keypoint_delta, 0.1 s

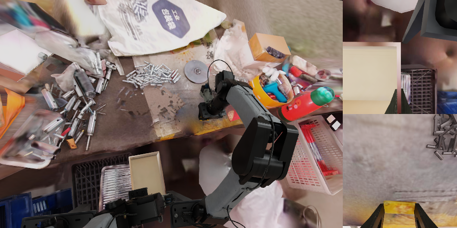R 289 686 236, -1 100 -6, 98 2 20, 44. L 57 716 -98, 40 92 3, 20 -5 -98, 3. Camera 700, 19 93 32, 98 -20 0

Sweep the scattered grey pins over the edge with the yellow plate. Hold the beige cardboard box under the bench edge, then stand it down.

R498471507512501517492499510 L498533502494502514495500505
